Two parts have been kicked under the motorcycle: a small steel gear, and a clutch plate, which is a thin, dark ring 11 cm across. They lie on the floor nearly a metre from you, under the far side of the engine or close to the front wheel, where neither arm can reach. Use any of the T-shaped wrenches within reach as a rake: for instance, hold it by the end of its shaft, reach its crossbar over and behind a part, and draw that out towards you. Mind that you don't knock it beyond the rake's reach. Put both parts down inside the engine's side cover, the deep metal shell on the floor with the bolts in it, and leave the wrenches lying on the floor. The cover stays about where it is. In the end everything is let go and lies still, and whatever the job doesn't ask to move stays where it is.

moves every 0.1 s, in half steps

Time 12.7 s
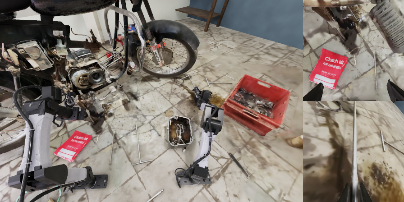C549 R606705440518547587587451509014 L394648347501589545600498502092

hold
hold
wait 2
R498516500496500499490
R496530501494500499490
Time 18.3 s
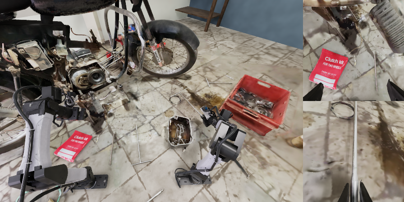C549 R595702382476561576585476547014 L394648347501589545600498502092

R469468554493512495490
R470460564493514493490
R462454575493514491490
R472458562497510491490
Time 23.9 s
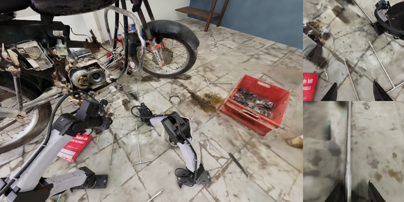C549 R485720400487567573594485530038 L436655343517581556596499473050

R525422520505502505500 L522536526507484505500
R541410535507504509500 L528542539512482504500
R560398544504506511500 L540556545512482504500
R573404552506508513500 L535562546509480505500
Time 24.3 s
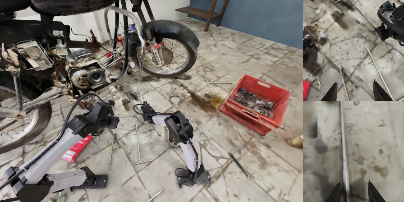C549 R493717402491570571595485527038 L444661349515577562597500478050

R573412554506508513500 L531560549509478505500
R571428550504504513500 L529558551509476505500
R543434537506500511500 L515542533507480505500
R543432537506500513500 L515542533507482505495
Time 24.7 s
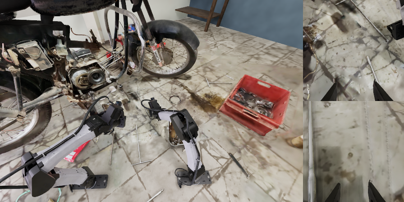C549 R506716408495571570597487520038 L450670356509574566599501486049

R549432538506500513500 L522542542512480504495
R566432545506502513500 L531554549511480506500
R548428540508500511500 L515548531507484507500
R546428542508500511500 L513544530507484507500
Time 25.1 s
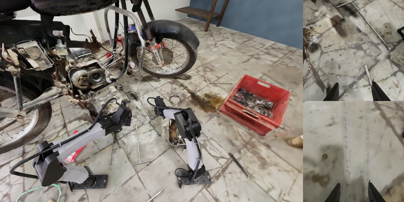C549 R517717411498574567598488515038 L456677363504571571600502493046

R548424544508500511500 L522542540512482504500
R561424552508502511500 L533554548511480506500
R548428544508500511500 L519542531507484505500
R548434544508500511500 L519532535512484504500
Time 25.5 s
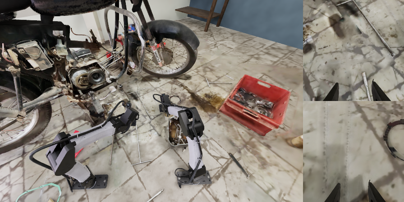C549 R527715416500575566599491511038 L461686369498569573600503500046

R552442543506500511500 L527522547518482501500
R565444549504502511500 L536538552516480502500
R550452540505500509500 L526524539512484504500
R550462540505500507500 L528514543516484500500
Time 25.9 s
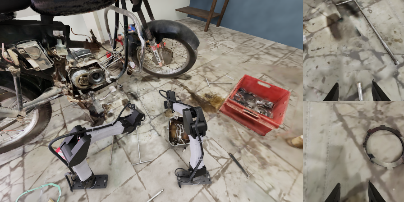C549 R537711421501575566600493506038 L466694375492566575600505506046

R553476539501500506500 L536510552521484497500
R568480543499502508500 L545526560520482499500
R555478537501500506500 L528524539512486502500
R555474537501500506500 L528522541514484502495
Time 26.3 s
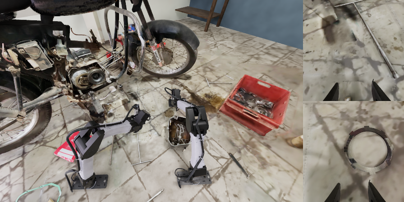C549 R548712425503577564600494502038 L471701382487562578599504513045

R557472539501500508500 L537516550518482499495
R564472544501500508500 L544522555520482499500
R555474537503500507500 L528522539514484502500
R546474531503500507500 L523516534514486500500
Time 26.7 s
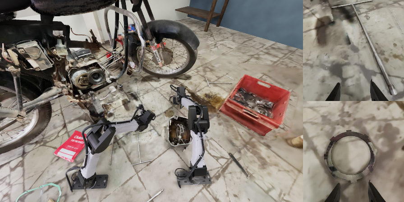C549 R557712429505579561600495498038 L477707388482557580598503519041

R534474530503498507500 L523506534514486498500
R534472530503498507500 L524508530514488500500
R534474528503498507500 L520510525512490502500
R531474523503498505500 L517506521510492502500
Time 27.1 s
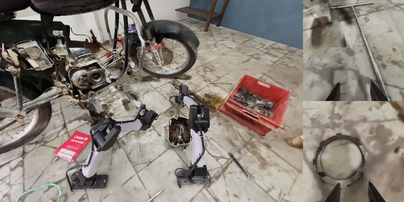C549 R563712432506580560600496496038 L480710392479554581597502524041

R523474522505496505500 L515502521510492502500
R519474519505496505500 L513500518510492502500
R519474519505496505500 L514502516510492502500
R521474519505496505500 L512504514508494501500
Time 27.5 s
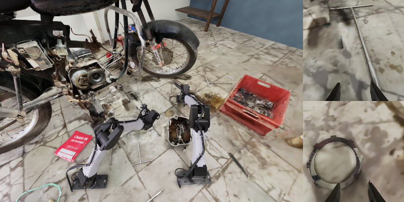C549 R565713433506580559600496495038 L482711395478553582597501526041

R521474519505498505500 L512504514508494503500
R516474517503496505500 L509500509506494503500
R510474514505496505500 L507498507506496503500
R506474513505496505500 L503496505506496503500
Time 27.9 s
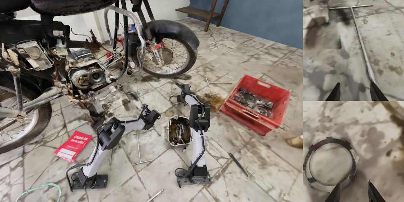C549 R567713434506581559600496494038 L483712396476552582596500527041

R504474511505496505500 L503496505506496503500
R506474513505496505500 L504496503506498503500
R506472513507496505500 L506496503
R505478509505496505500 L504498503
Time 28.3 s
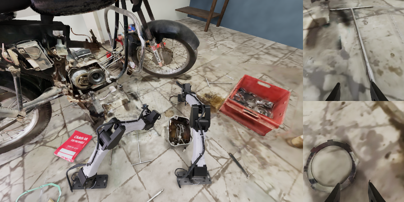C549 R568711435505580560600498495038 L483712396476551583596501528041

R501486504 L504498503
R497486504 L501498504
R497490504 L502496502
R500494500
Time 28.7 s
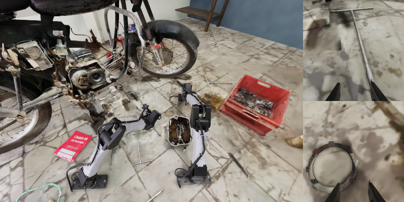C549 R568710435503580561600499496038 L483712396475549583596501529041

R500494500
R500496500
R500496500
R502496500
R500496500
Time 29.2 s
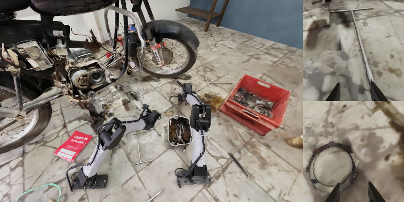C549 R567710435503580560600499497038 L483712396475549583596501528041

R500496500
R502496500
R502496500
hold
R500496500
R502496500
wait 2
R500496500
hold
R502514512 L519504521496488497500
R502534527 L538508544495474495500
R502538525 L534508542500474490500
R501570516 L522526530506478485495
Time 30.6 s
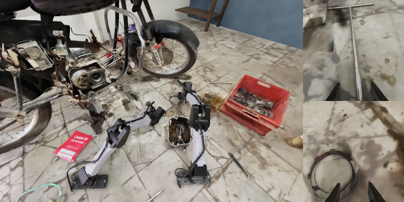C549 R568709439503578563600499497038 L489714402468553578593504535040

R502582512494500501500 L509540518506480489495
R502578512 L502542510505486493500
R502572510 L495542503505490495500
R503564507 L492534501502492498500
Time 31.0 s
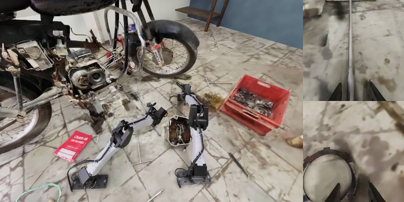C549 R568717441503578562600499496038 L491719404467553578592499540037

R501560504 L490534498502494500500
R502560500 L490542496
R501566496 L488542496
R501564492492500501500 L487542492497496504500
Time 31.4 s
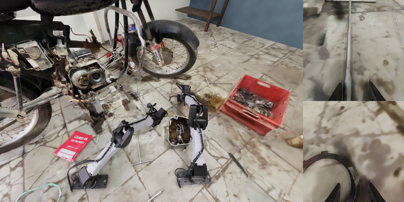C549 R568718443503577564600499496038 L492720405467551579591496541037

R500564488490500500500 L485542490495496505500
R500560488490500500500 L485542490493498505500
R500554488492500501500 L485542490493498505500
R500550488492500501500 L485544490493498505500
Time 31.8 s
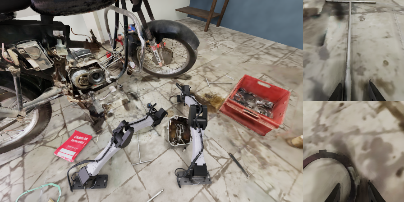C549 R568720443503577564600499496038 L492720405466551579591496541037

R500552488492500501500 L485542490493498505500
R500548488492500501500 L485542490491498505500
R500536488492500501500 L485542490491498505500
R500536486492500501462 L489540490491500503463
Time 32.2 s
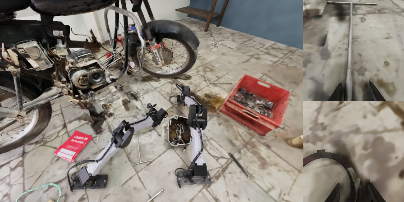C549 R568721443502577564600500497027 L491720405464549580590497543025

R500534486492500501462 L489540490490500502463
R502534486492502501484 L499536492488502498487
R502534486492502499484 L499536492488504498487
R502534486492502499484 L501536494490504498487
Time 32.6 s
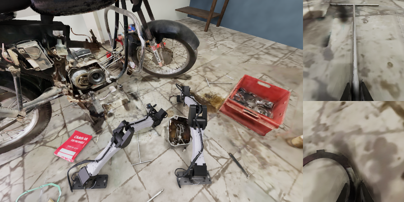C549 R567721443501576564600501497017 L490720405463548580590497543014

R502492484490502498490 L491496493488504498490
R502450484490502498490 L483456491488504500490
R504408490494502499490 L479414491490504498490
R504370499 L478374497493504495490
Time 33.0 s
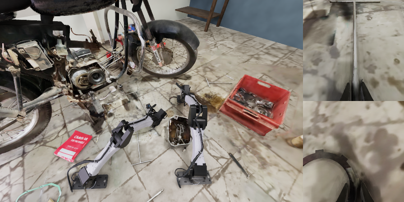C549 R567721439501583556600501497017 L487720402462552577590504543014

R504376513510502498490 L489378506499504492490
R504382527519502497490 L498384516508502487490
R506394527521502497490 L501400516512502490490
R505404523521502497490 L500402516513500492490
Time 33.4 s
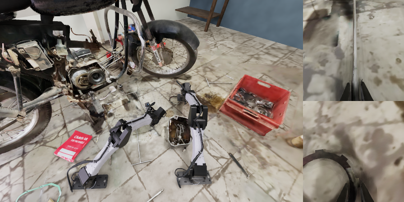C549 R567717438501584554600501497017 L486718401463555574591505542014

R505410523519502497490 L500402516511500492490
R505410521519502497490 L500402516511500492490
R505412521518500499490 L501406516513500492490
R502428514514500498490 L503414517515500492490
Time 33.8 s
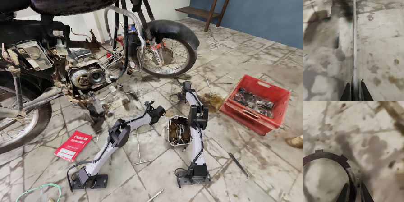C549 R568711440502582558600500497016 L486714401464557574591504540014

R500446510510500500490 L504426515517498495490
R501472504 L502444512515496496490
L499466508510496498490
R499510496 L497486504506496501490
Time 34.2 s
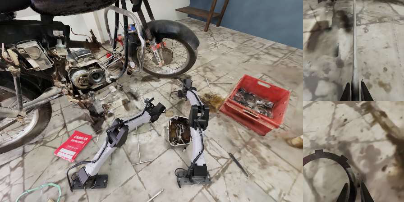C549 R568705442502579561600500497016 L487706403466554577591500541014

R500510498 L496496501
R500510498
R500510498
R500508500
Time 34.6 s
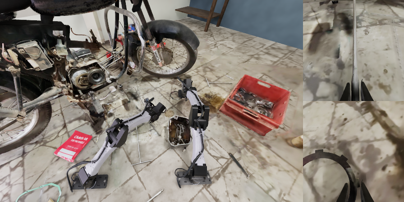C549 R568705442502579561600500497016 L487705403465553577591500541014

R500508500 L500504500
R498508500 L500504500
R500508500
R500508500 L500504500
R498508500 L500504500
R498508500 L500504500
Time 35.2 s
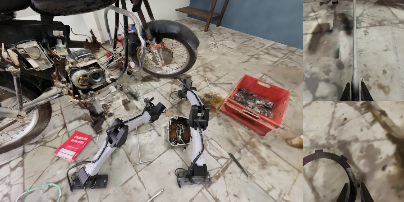C549 R568705442502579561600500497016 L487705403465553577591499542014

R500506500 L500508498
R500508500 L500508498
R498506500 L500508498
R500506500 L500506500
R500506500 L500506500
R492492476498484498490 L477506515
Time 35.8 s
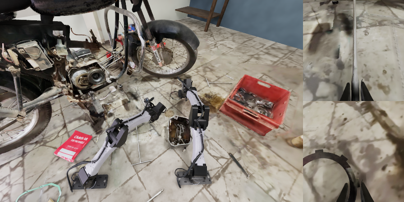C549 R568705441502579561600500497016 L487705403465553577591499542014

R487476453497468495490 L453506529498498502490
R482458434495456495490 L431510538495496503490
R476426434499448496490 L419506538493498505490
R470410433503444496490 L425494537493500503490
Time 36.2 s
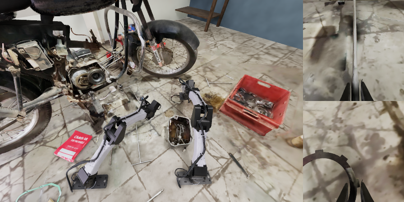C549 R567703432494583555599498515016 L476708411461553575588499547014

R466416430503442496490 L434486534494502501490
R463432425499442496490 L440484533494504501490
R463444423497442495490 L440490533494504501490
R464448421499442496490 L438496533494504501490
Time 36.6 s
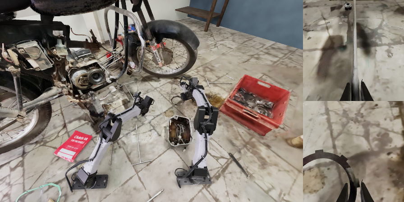C549 R564693421482586548591496540016 L464706418459553574587499549014

R464448418500440498490 L436498533494504501490
R465450414500440498490 L436496533492504501490
R465454412500442498490 L440492533494504501490
R469466437504456501490 L464490523496506499490
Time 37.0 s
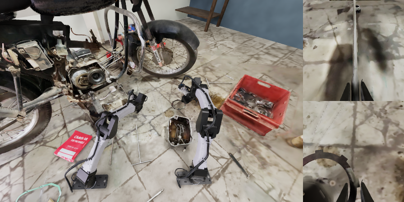C549 R561687408473588539577496563016 L452707424456555571585501552014

R470474435502458500490 L470488524496506499490
R468482420498456500490 L467488527496506497490
R473484429498462500490 L478488527498508498490
R471480429502460500490 L469488532498506498490
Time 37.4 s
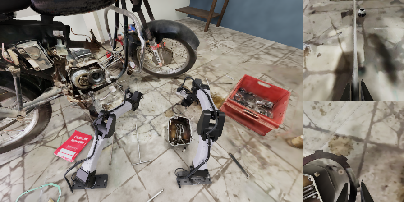C549 R558686399468589531564496576016 L445706428455556570585502553014

R468482418502458502490 L462492537
R470486422500464502490 L472494534498506498490
R470484422500462502490 L486506522498506498490
R467486414498458502490 L504516511496506499490
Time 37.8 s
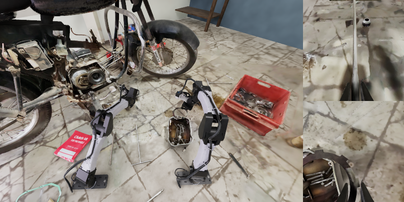C549 R556684389465590525552497585016 L438702432454554570584500555014

R468490422500462502490 L514528504494508499490
R465490424502460502490 L516526502494508499490
R466490422500460502490 L518530503494508499490
R466492422498462502490 L516530502494508499490
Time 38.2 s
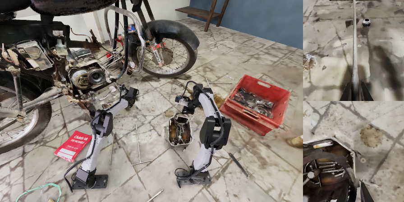C549 R554683376463592515535498594016 L438702432455555570584500554014

R470494447499472504490 L514528502494508499490
R469494453499474504490 L510522502496506499490
R469498453497476504490 L506512501
R469498451497478504490 L502506498
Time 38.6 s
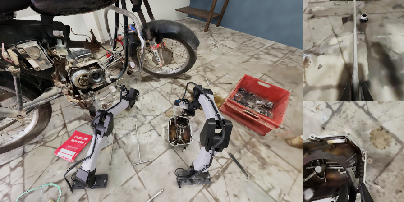C549 R552683371463592511525498597016 L439705433457556571586500552014

R471496455499480504490 L500504498
R474496458497482504490 L501506496
R476496460497484506490 L501504496
R476498462497486506490 L501506496
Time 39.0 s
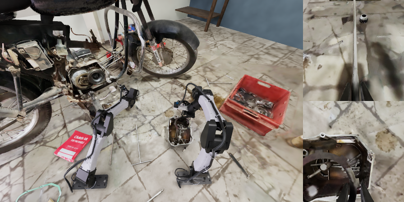C549 R551682367462592509518498598016 L439705433457556571586500552014

R476498462497486504490 L501506496
R475498464497486504490 L501506496
R476498470497488504490 L501506496
R480500475495492503490 L500504498
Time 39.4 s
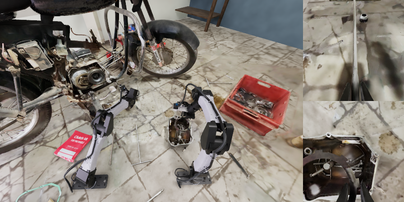C549 R550682365462592507514498599016 L440705433457556571586500552014

R481502477495494505490
R483502479497494506490
R483502479497496504490
R483502479497496506490
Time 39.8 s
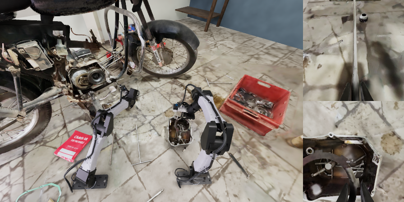C549 R550682364462592506513499599016 L440705433457556571586500551014

R486498486497496504490
R489496492
R493498495
R496498497
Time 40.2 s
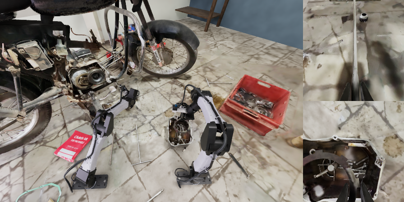C549 R548682363461592504512500599016 L440705433457556571586500551014

hold
hold
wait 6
R498532502501498494490 L500512502494500497490
R496562501500494488490 L500526502489500494490
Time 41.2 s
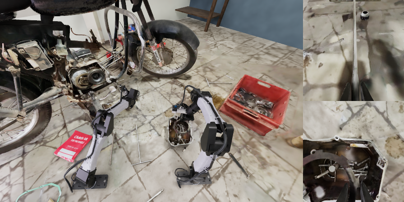C549 R547684362461592503511501599016 L439707432456558569586503552014

R498558502500494488490 L503522507493500493490
R504564503499494484490 L504522511494502489490
R507574507499494480490 L504520513494502487490
R507566505499494482490 L504514511494502487490
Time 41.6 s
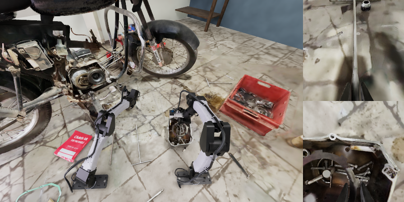C549 R546694361465594503506499600016 L440711432457562566585504552014

R508572503497496481490 L522516491494504489490
R509584507497496479490 L535514471492504489490
R510580504495496483490 L544512448489504490490
R512570502492500487490 L558508428487506492490
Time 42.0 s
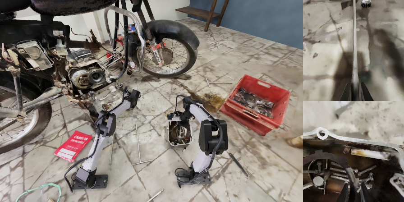C549 R545703361471596502502498600016 L443713429457563565584503554014

R514550504494502489490 L555498434489508490490
R511542506495502491490 L557486434491510491490
R509542505495502493490 L554482427492510489490
R507544505495502493490 L554478425492510489490
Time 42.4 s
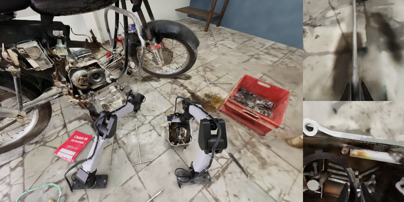C549 R546707361472596502502499600016 L451713418459566563586504552014

R508538503495502493490 L558474424492510489490
R508530503495502493490 L559474422492510489490
R507524505497502493490 L554474425494508489490
R509522505497502493490 L554474423494508489490
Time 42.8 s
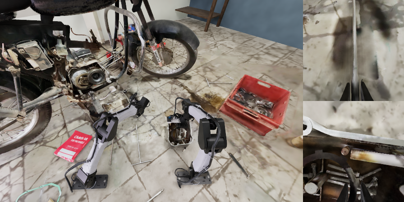C549 R546708361472596501502499600016 L460712407462568563588505548014

R509522505497502493490 L552472423494506489490
R509522505497502493490 L548472425496506487490
R508518503497502495515 L548472423496506487490
R504512501496502497515 L547474420496506489490
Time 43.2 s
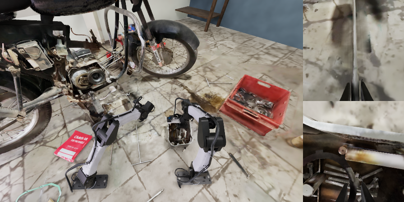C549 R547711361474597500502500600024 L468711395464570562589506545014

R502506500498502498511 L545472422498506490490
R502476502 L545474422498506490490
R500448502 L543474420498506490490
R499426508 L538474423500506490490
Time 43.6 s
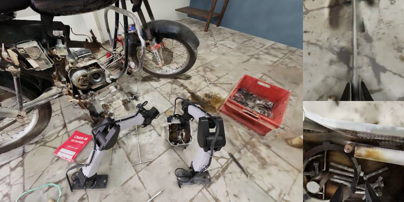C549 R547709360476597496503505600030 L476710383468571562591506540014

R499408520511502506500 L539476421500506490490
R501400520514504512500 L537476419500506490490
R501396518514506514500 L534474422500504490490
R499392518515510523500 L534474422500504490490
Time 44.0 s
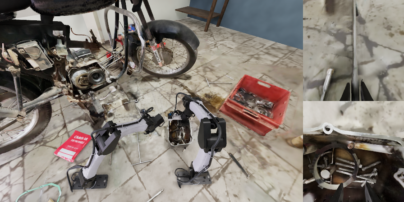C549 R547699360473596495504506600030 L483709371471572564593506535014

R501392518516514527500 L534474422500504490490
R502396514516514529500 L532474424499504492490
R496418514516510525500 L534474422499504492490
R494440511516504517500 L534474424502502490490
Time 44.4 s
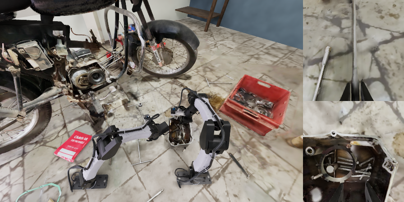C549 R548690361465594499510504599030 L490709358474572564595506531014

R493456509512502512500 L533474430502502490490
R495460507511502510500 L522472453502500490490
R497460508511502508500 L494466485507498491490
R499460508511502508500 L474462508511496492490
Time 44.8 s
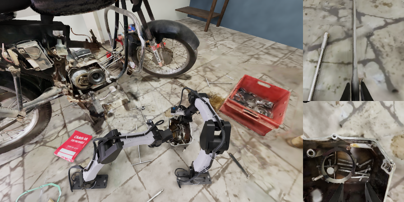C549 R547688362462593501511503599030 L494709350477572565596505529014

R499466506509500505500 L461458514513496496490
R499478504508500503500 L468458513512498498490
R500492502 L467458517514498500490
L465460519514498502490
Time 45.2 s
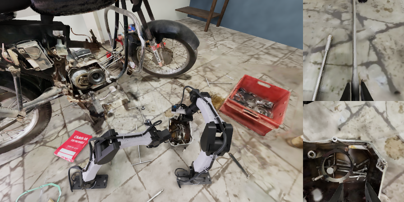C549 R547684362460592504511500599030 L491708351477570568596503529014

L463462518512498502490
L465460519512498502490
L465460519512498502490
L467460519514498502490
